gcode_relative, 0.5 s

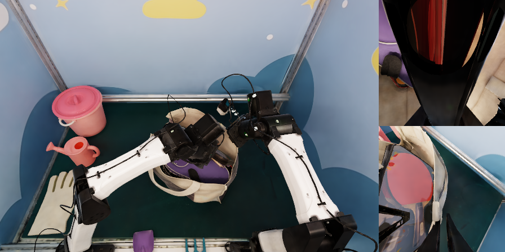R 335 -205 292, 53 36 -77, 67 -73 12, 12. L 275 -136 254, 41 -42 -81, 62 -52 59, 29. Camera -120 -51 879, 63 -2 -77, -2 -100 1

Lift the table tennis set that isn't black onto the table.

T1 G91 G1 X0.6 Y0.6 Z0.0 A0.0 B0.0 C0.0 S6.8
T2 G91 G1 X-36.6 Y34.1 Z68.2 A-4.5 B-4.9 C0.4 S18.1
